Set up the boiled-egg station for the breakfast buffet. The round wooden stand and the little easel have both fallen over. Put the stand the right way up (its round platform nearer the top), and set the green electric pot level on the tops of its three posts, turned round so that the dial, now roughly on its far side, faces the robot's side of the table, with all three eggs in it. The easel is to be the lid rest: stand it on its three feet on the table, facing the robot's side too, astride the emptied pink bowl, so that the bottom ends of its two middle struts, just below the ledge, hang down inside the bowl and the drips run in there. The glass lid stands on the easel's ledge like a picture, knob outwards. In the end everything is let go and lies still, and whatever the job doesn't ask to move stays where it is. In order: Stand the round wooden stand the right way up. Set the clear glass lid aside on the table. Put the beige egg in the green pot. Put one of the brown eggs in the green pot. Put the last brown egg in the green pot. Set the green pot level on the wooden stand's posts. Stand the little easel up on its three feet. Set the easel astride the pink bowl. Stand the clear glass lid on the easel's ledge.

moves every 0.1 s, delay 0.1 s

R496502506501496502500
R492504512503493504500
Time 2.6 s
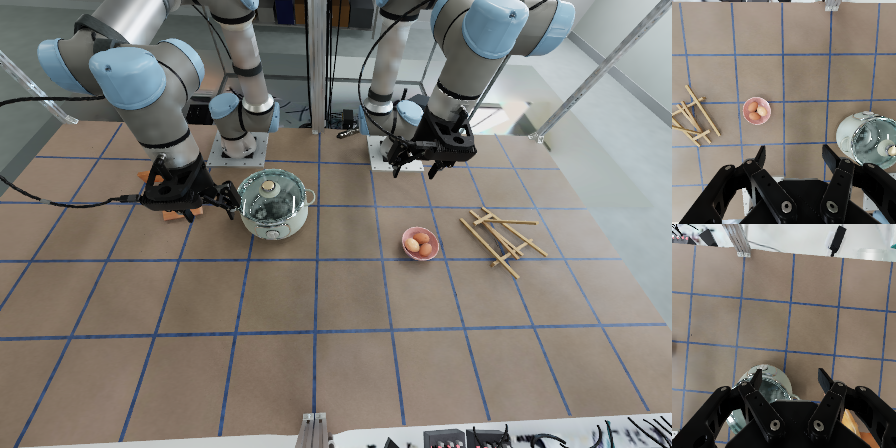C560 R433622320500599489401499488088 L552608347497600498400496497088

R482508526506485508500
R473511538509478511500
R463515553512469515500
R455519564515462518500
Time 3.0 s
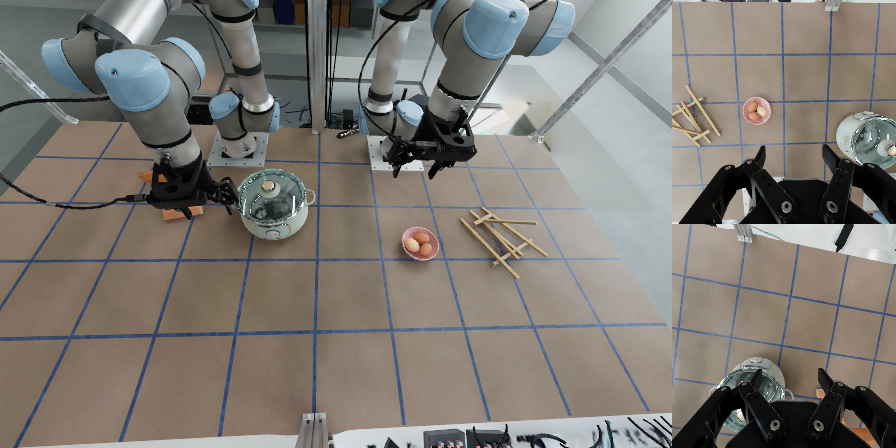C560 R429624325495600493403494477088 L552608347497600498400496497088

R450521572517457521500
R446523576518454522500
R444523578519453523500
R443523579519453523500
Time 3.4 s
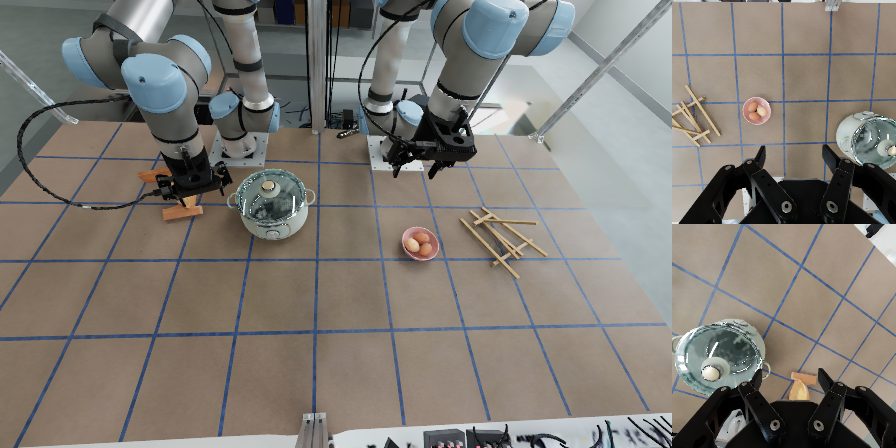C560 R417629342480598501418484445088 L552608347497600498400496497088

R443523580519452524500
R443523580519452524500
R444524580520452524486
R444524579520452524486
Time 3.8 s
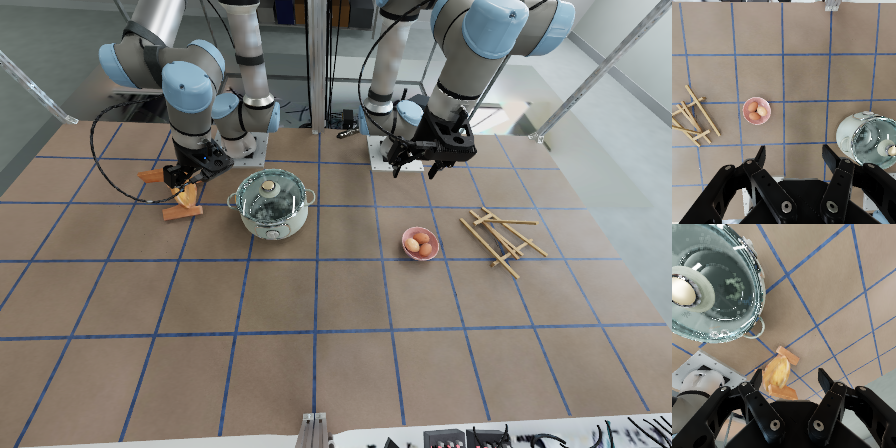C560 R403635361459591504451482415088 L552608347497600498400496497088

R445524578519453524472
R445523576519453523472
R447526565516460520473
R450528555514466517478
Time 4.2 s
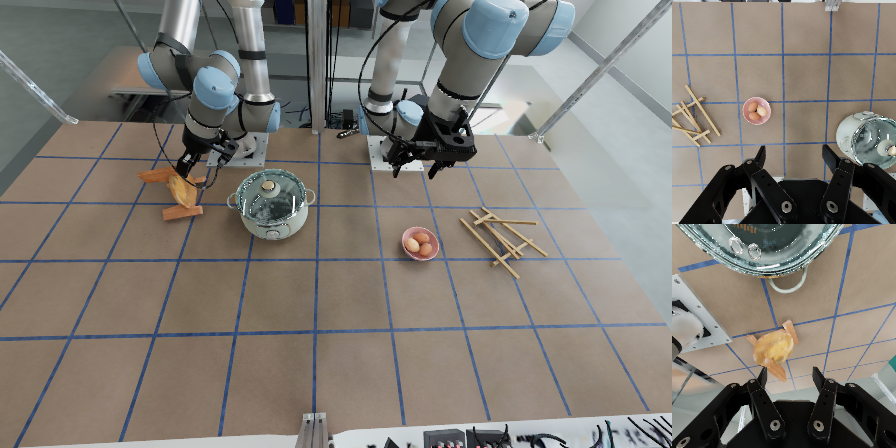C560 R390641379442581498491491401070 L552608347497600498400496497088

R458528537510477512485
R465527523506485508490
R476520512503492505500
R485513506502496503500
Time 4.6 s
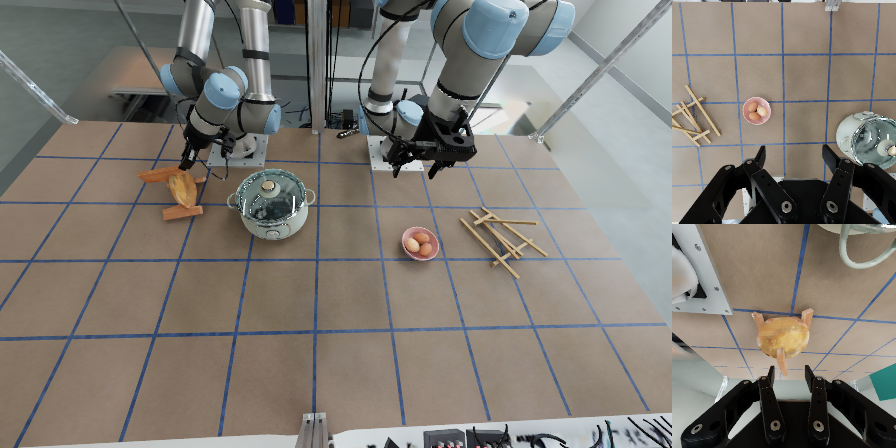C560 R379647390434575491514500401051 L552608347497600498400496497088

R492507503
R496503502
R498501501
hold
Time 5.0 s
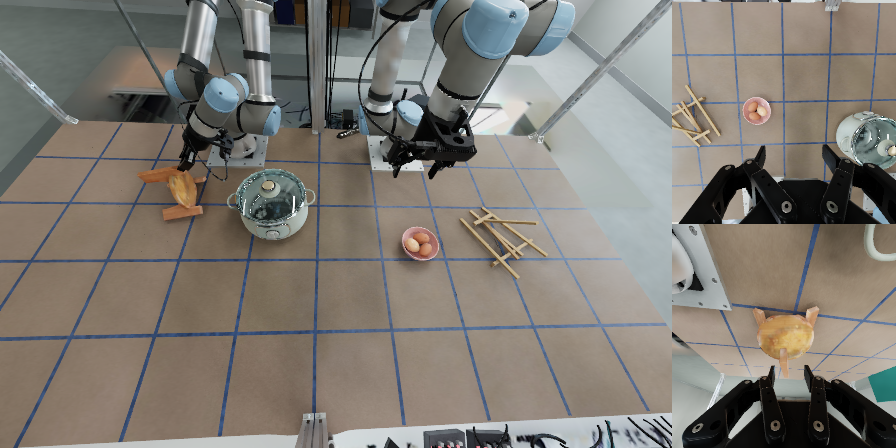C560 R376650391433574490517502401050 L552608347497600498400496497088

hold
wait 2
R495504501500499500500
R490508503500498500500
R485513504
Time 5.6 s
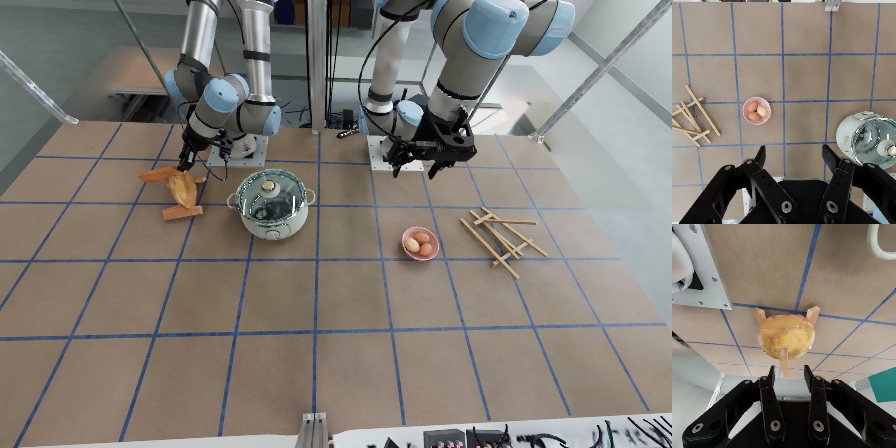C560 R376650391433573490517502401050 L552608347497600498400496497088

R482516504499497500500
R483516503
R484516501
R485515500
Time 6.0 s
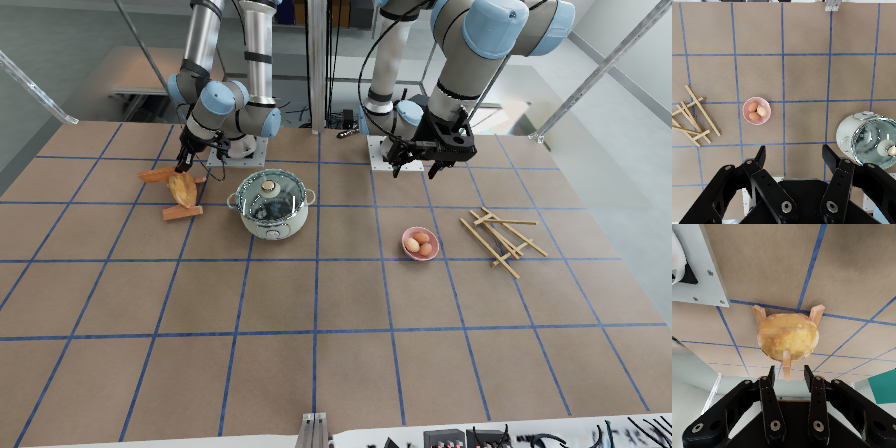C560 R372653392433573488519502402050 L552608347497600498400496497088

R486515499
R487515498
R487515498
R488514498
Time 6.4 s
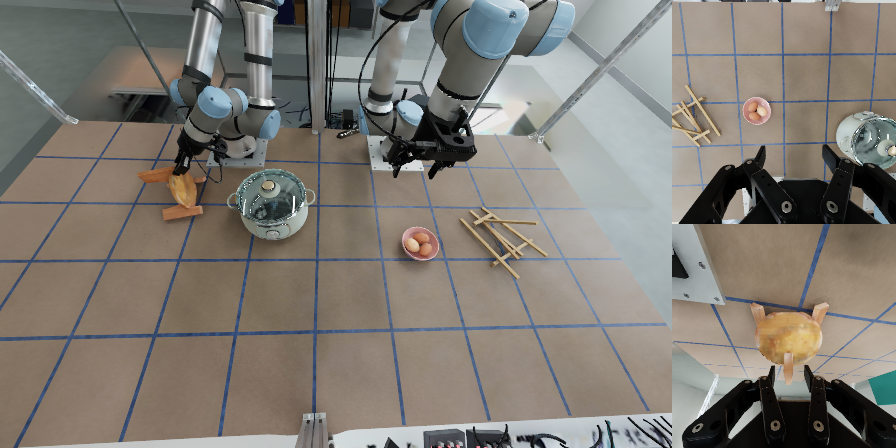C560 R368657392433573488520501402050 L552608347497600498400496497088

R489513498
R492509498
R495506499
R498503499500500499460
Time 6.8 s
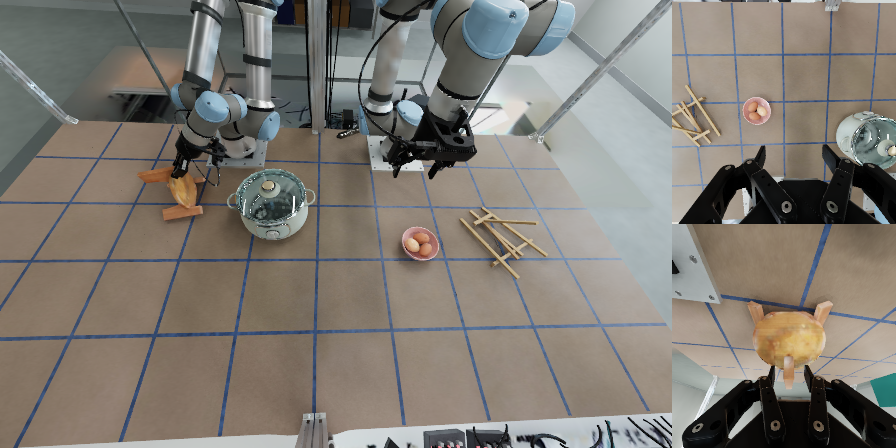C560 R365660391433573488520501402050 L552608347497600498400496497088

R500501500500500499460
R501500500500500499460
hold
R501499499500500500462
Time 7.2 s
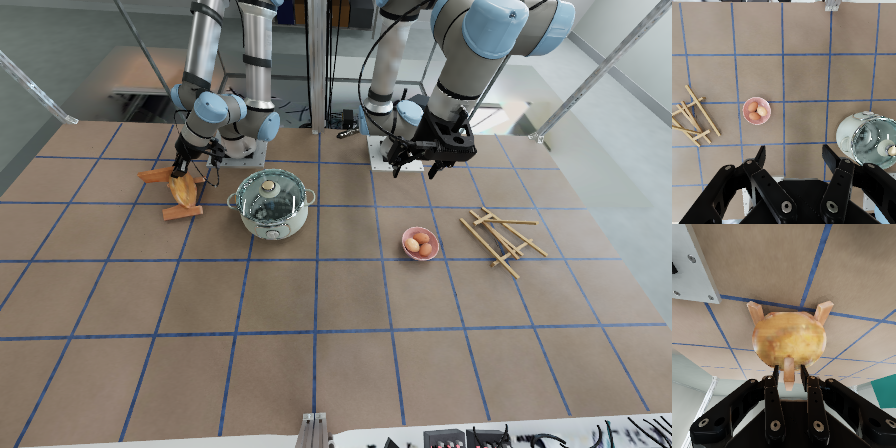C560 R365660391433574488520501402031 L552608347497600498400496497088

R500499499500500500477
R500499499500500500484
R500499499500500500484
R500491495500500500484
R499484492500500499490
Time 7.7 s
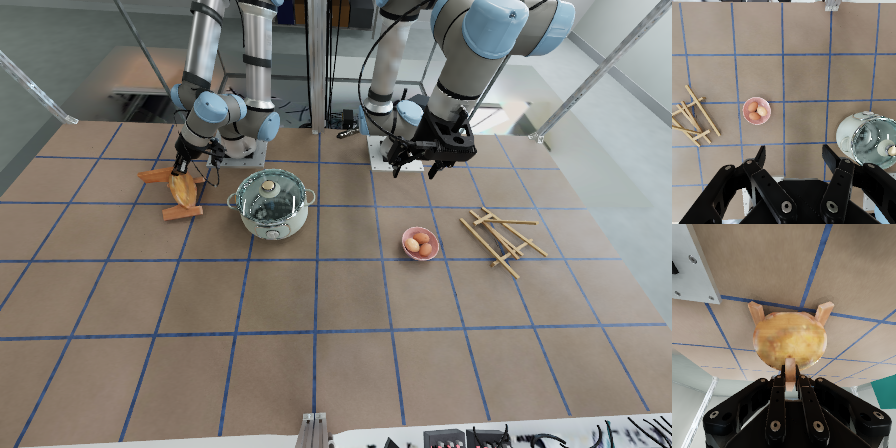C560 R365660391434574488520502402016 L552608347497600498400496497088

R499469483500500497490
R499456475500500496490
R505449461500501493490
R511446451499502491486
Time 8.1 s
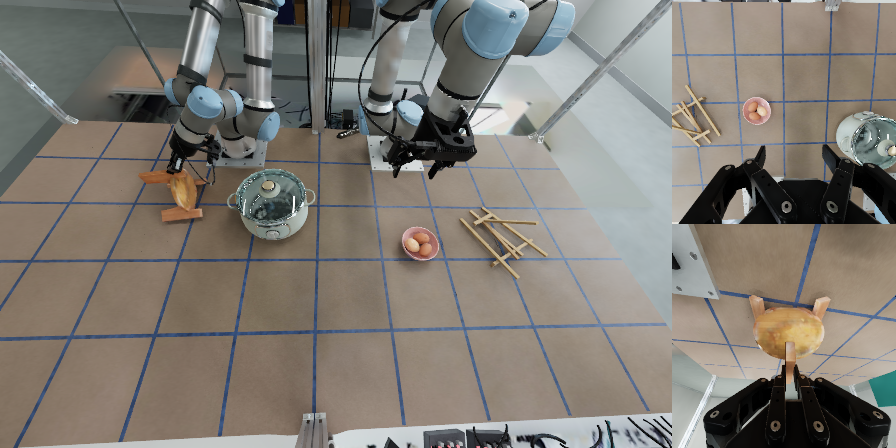C560 R365654387435575488520501402014 L552608347497600498400496497088

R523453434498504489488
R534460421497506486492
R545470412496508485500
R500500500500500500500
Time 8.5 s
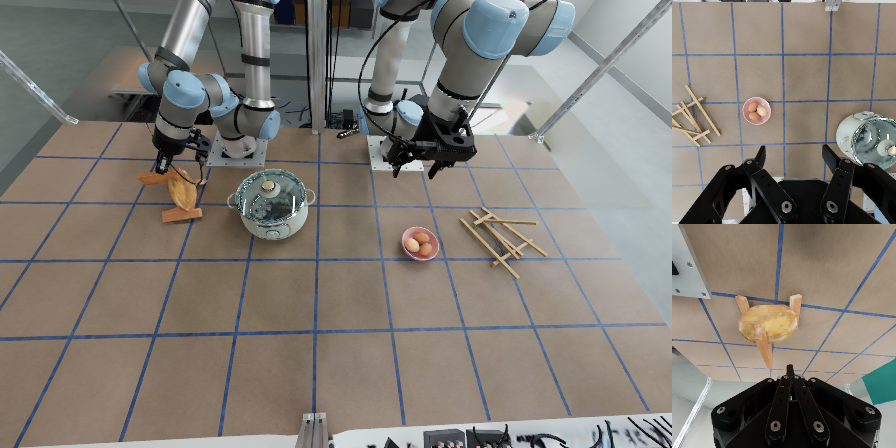C560 R370642373441580488517498401000 L552608347497600498400496497088

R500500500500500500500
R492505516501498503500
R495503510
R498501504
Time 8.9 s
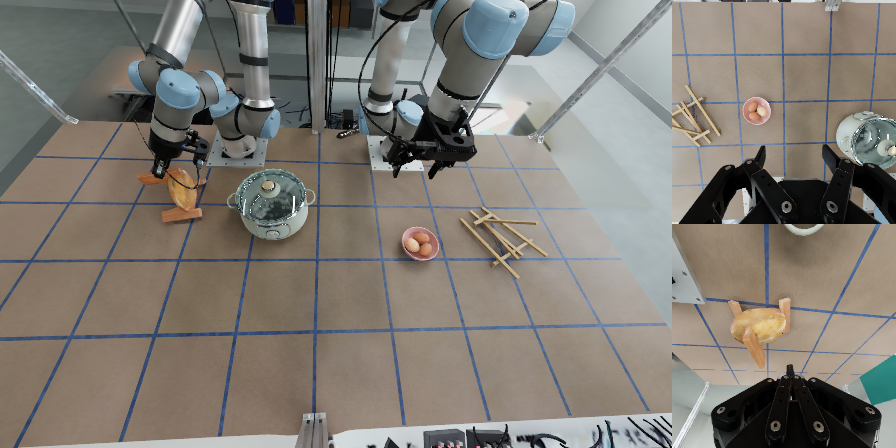C560 R371641369443581488516497401000 L552608347497600498400496497088

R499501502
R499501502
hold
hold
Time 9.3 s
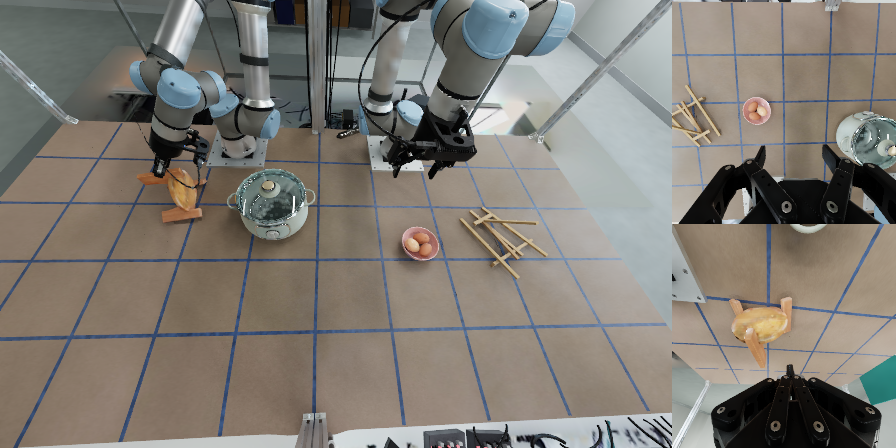C560 R371641370442581488517497401000 L552608347497600498400496497088

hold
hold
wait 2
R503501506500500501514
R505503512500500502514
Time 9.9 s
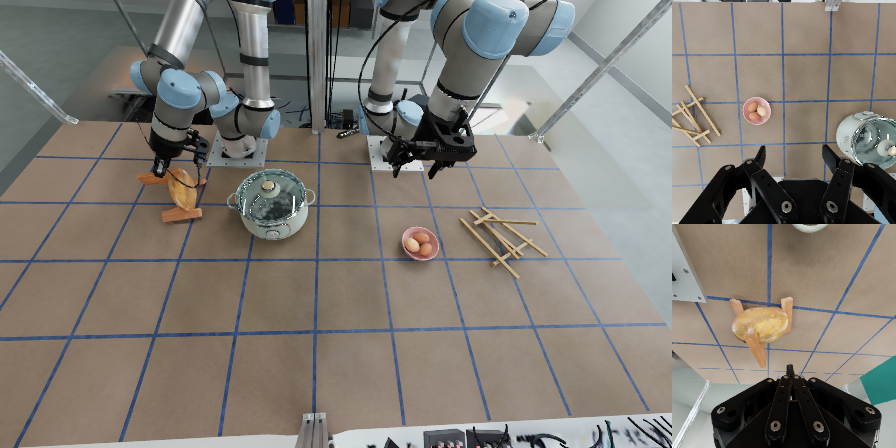C560 R371641370442581488517498401000 L552608347497600498400496497088

R510506526501500504536
R515508538501499506536
R518511549502499508540
R521513557502498510536
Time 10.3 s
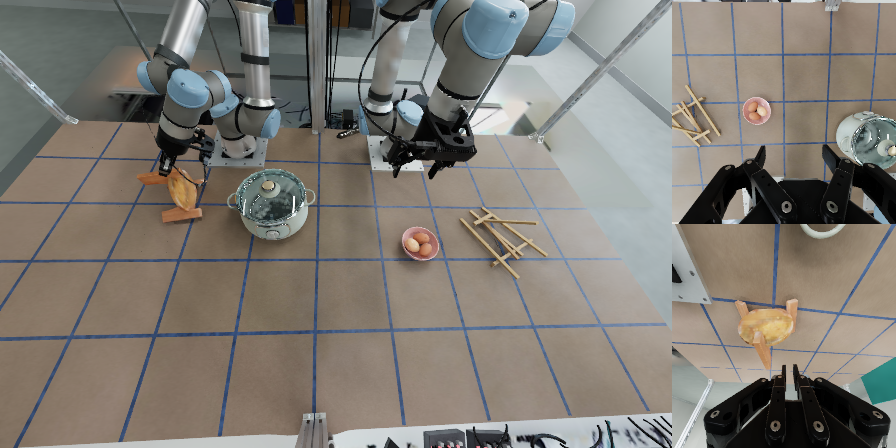C560 R373642375440579489517499401020 L552608347497600498400496497088

R513518552502498509525
R505523545501498508514
R496524530501499506505
R490523518500499504500
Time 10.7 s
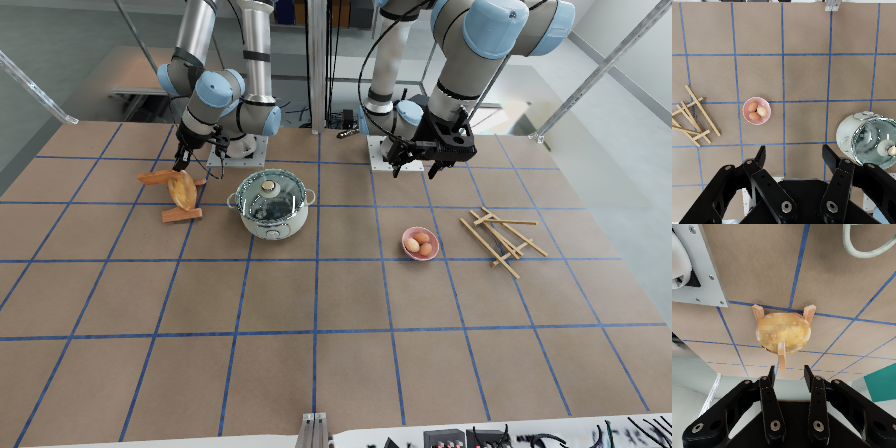C560 R376646388435575489518501402050 L552608347497600498400496497088

R491517509
R493511504
R496506502
R498503501
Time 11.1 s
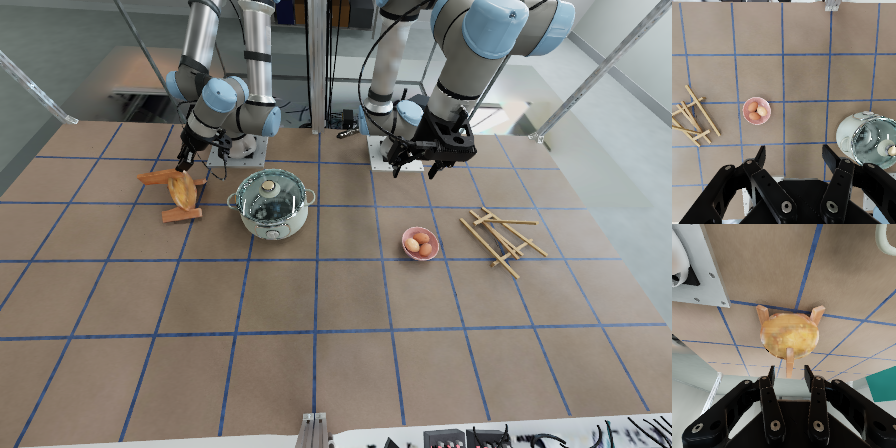C560 R374651391433573488519502402050 L552608347497600498400496497088

hold
hold
hold
hold
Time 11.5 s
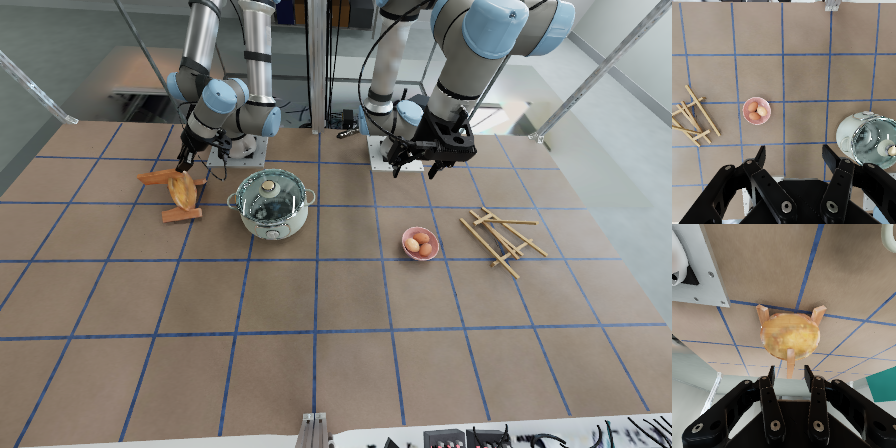C560 R374651391433573488519502402050 L552608347497600498400496497088

hold
R495505499500501499500
R491510497
R487513497
R486516497
R485516497
R486516497
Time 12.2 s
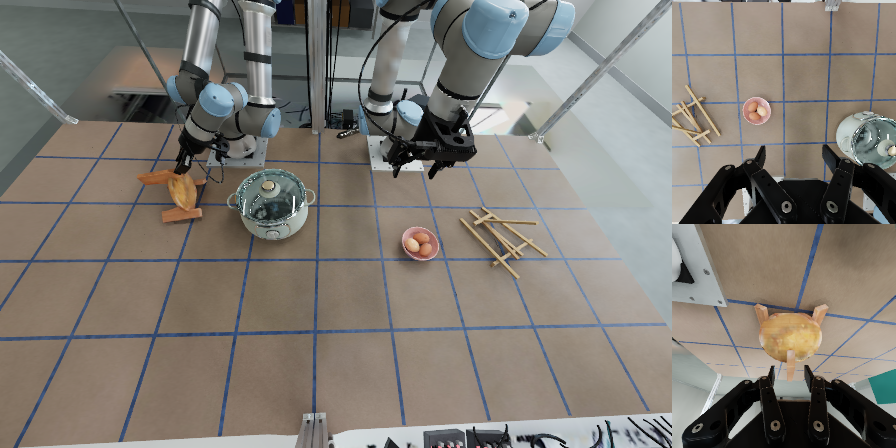C560 R371654390433573489518502402050 L552608347497600498400496497088

R486516497
R486516497
R487515498
R487514498
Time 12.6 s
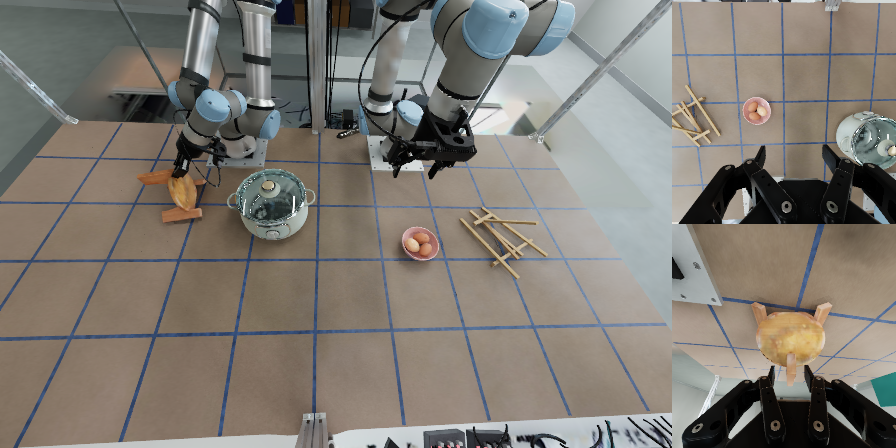C560 R368658390433573489518502402050 L552608347497600498400496497088

R491510499
R494507499
R497504500500500500460
R499501500500500500460
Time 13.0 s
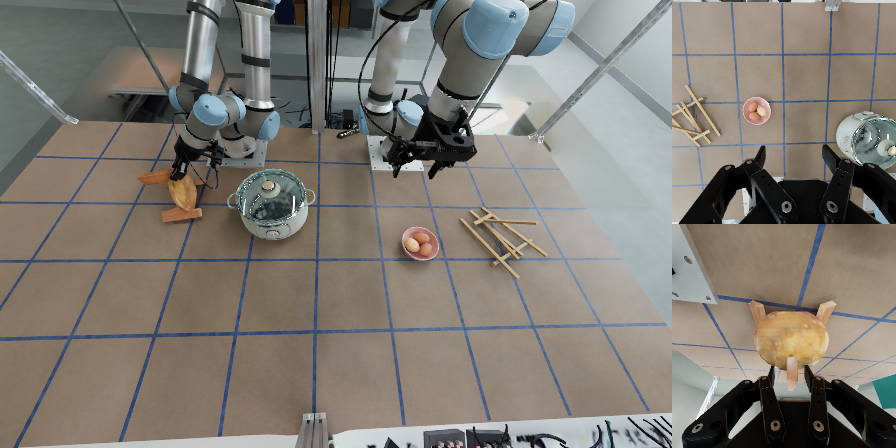C560 R365660389433573489518502402050 L552608347497600498400496497088

R500500500500500500460
hold
R501500500500500500461
R501500500500500500477
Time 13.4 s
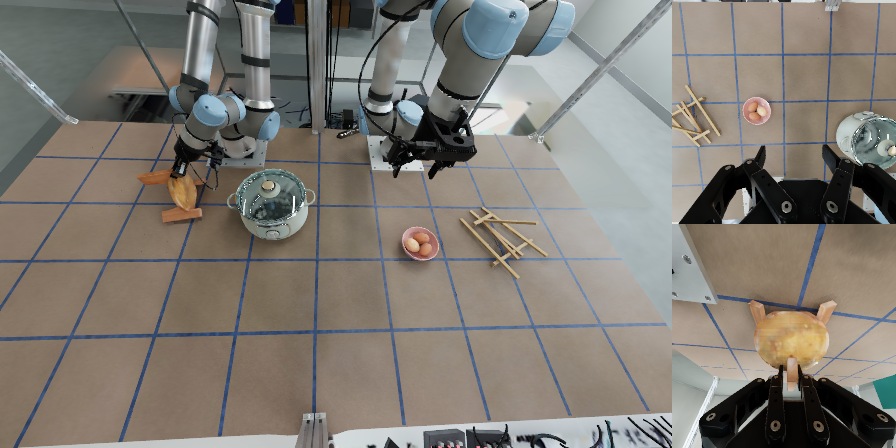C560 R365661389433573489518502402020 L552608347497600498400496497088

R500500500500500500484
R500500500500500500484
R500492500500500499484
R500484500501500498490
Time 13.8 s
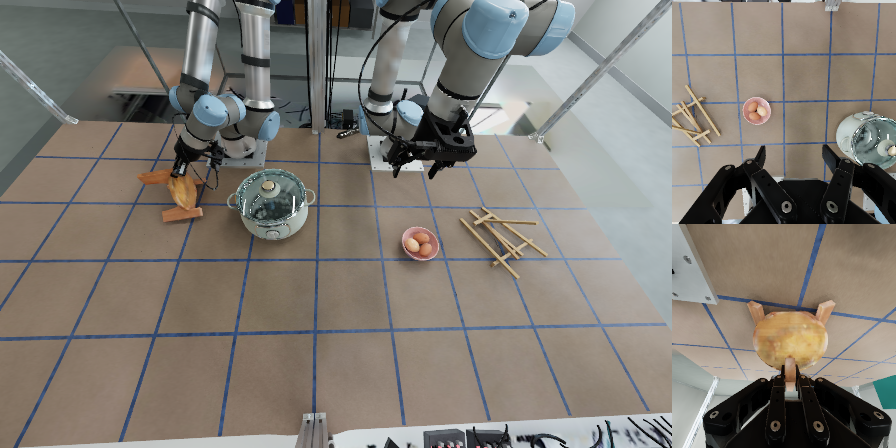C560 R365661390433574489518502402016 L552608347497600498400496497088

R501467497501501495490
R501452495501501492490
R506445481501502490490
R511443468500502488490
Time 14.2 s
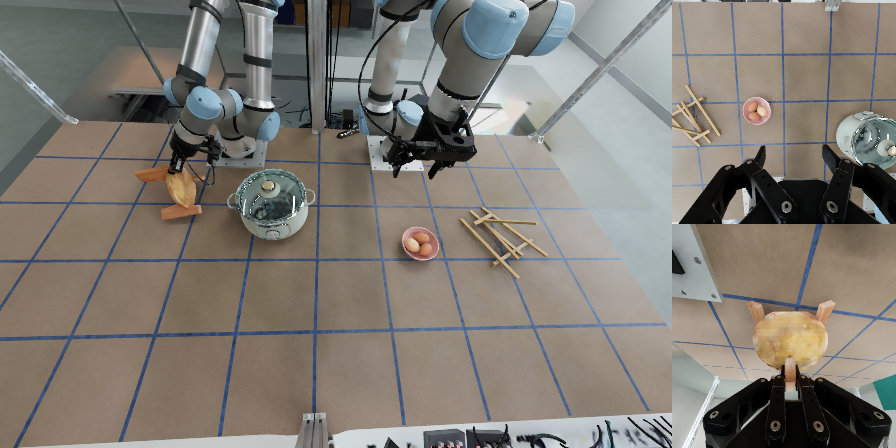C560 R365655389436576490518502402016 L552608347497600498400496497088

R519453446499503488490
R525464427498504489490
R530476412497505489490
R533484403496506490490
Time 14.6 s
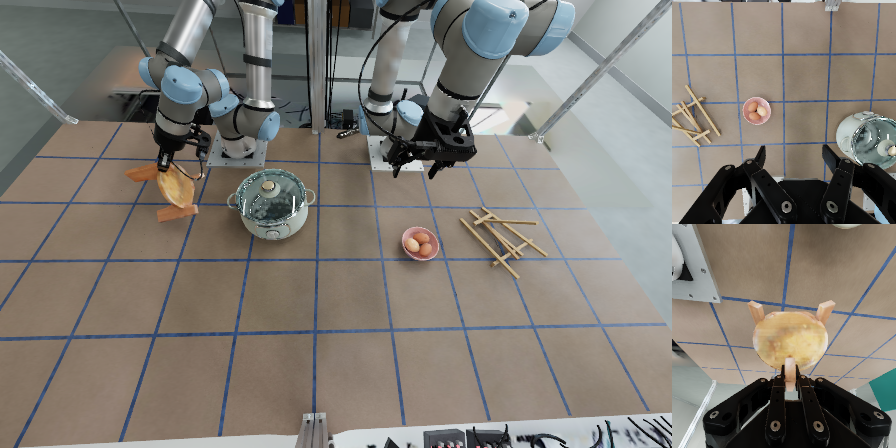C560 R369643378443582491516500401016 L552608347497600498400496497088

R537490399496507490490
R541493398496507490490
R548495400497508490490
R554497402498508490490
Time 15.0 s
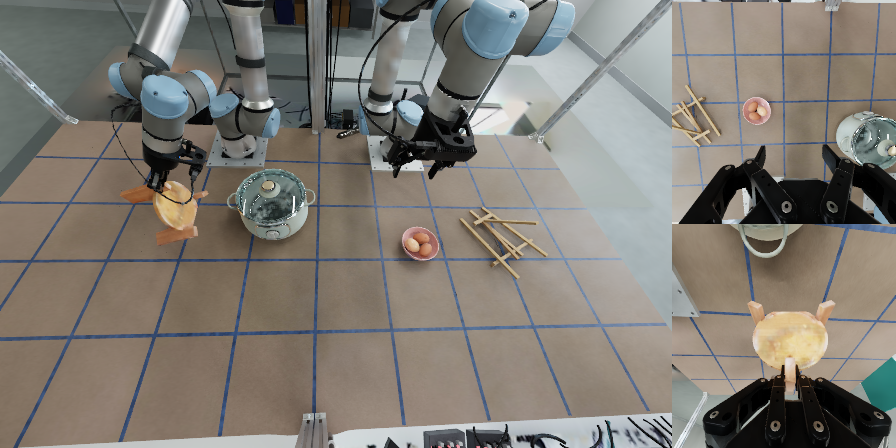C560 R379640351451587492509496401016 L552608347497600498400496497088

R563499408498509489490
R569501412499510489490
R578504421500511489490
R584507428501513489490
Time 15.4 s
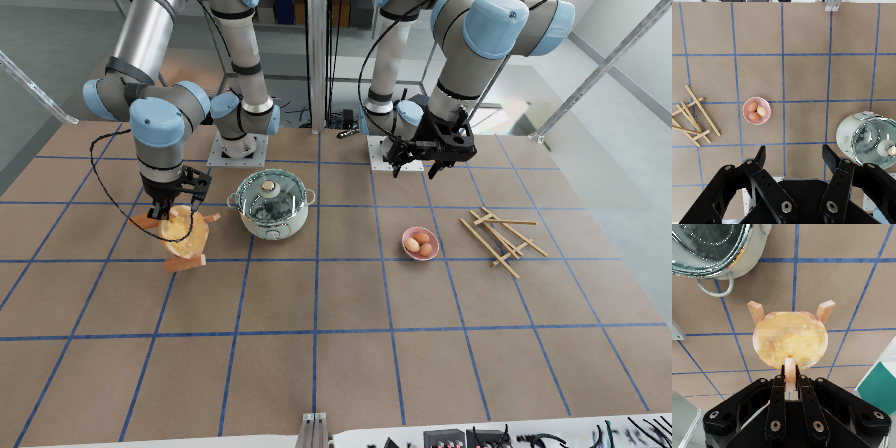C560 R394639329459591494501494400016 L552608347497600498400496497088

R590511440502514490490
R595513450503515490490
R590515463503515491490
R585515473503514492490
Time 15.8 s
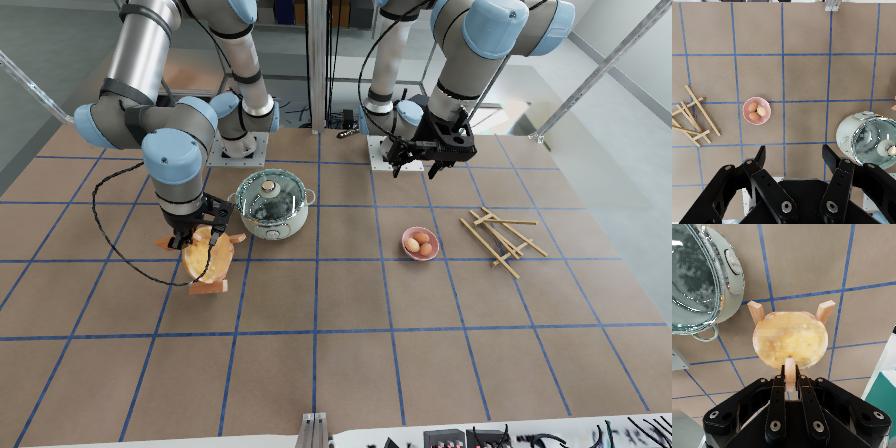C560 R413641316465594499491496401016 L552608347497600498400496497088

R568513483503512493490
R554511489503510495490
R536507493502507497490
R522505496501504498490
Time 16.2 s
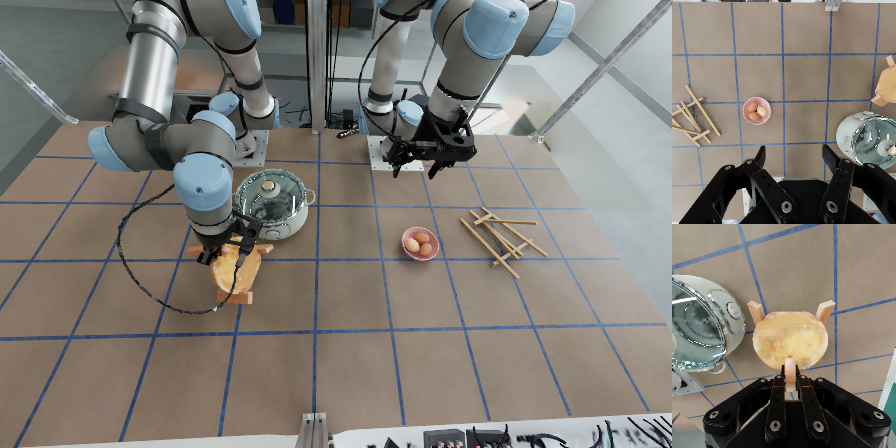C560 R431645311471596505480499402016 L552608347497600498400496497088

R512503497
R506501498
R502501499
R501500499
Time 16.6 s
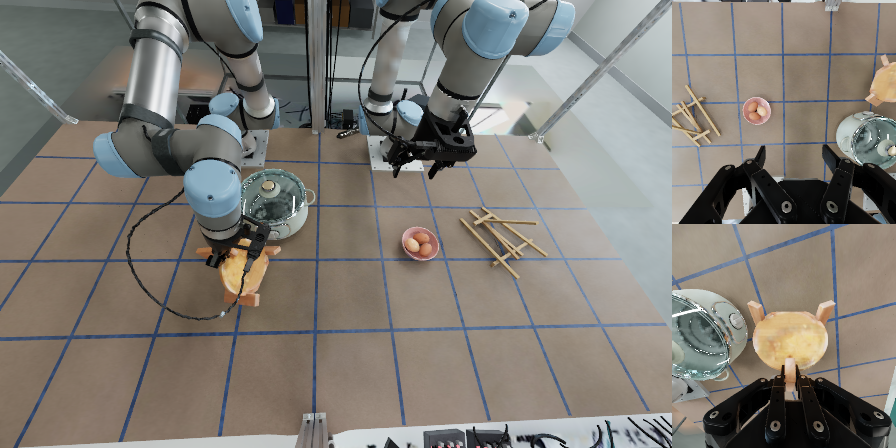C560 R435646311472596507478500403016 L552608347497600498400496497088

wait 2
R494504500499500496490
R488508502498500492490
R475515505496500485490
R464519508495500478490
R455522511493500472490
